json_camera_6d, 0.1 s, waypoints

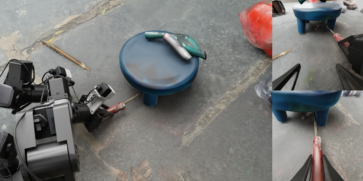R -91 70 949, 67 1 74, 55 67 -51, 26. L -206 13 978, 83 2 55, 34 77 -54, 92. Camera 856, 0 -57 -82
{"right": {"position": [-0.091, 0.070, 0.949], "rotation": [0.497, -0.744, -0.446, 0.547, 0.668, -0.506], "gripper": 0.026}, "left": {"position": [-0.206, 0.013, 0.978], "rotation": [0.433, -0.640, -0.635, 0.341, 0.768, -0.541], "gripper": 0.092}}

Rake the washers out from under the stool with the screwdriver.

{"right": {"position": [-0.079, 0.061, 0.937], "rotation": [0.445, -0.721, -0.531, 0.492, 0.692, -0.528], "gripper": 0.000}, "left": {"position": [-0.207, 0.013, 0.978], "rotation": [0.437, -0.637, -0.635, 0.344, 0.771, -0.537], "gripper": 0.092}}
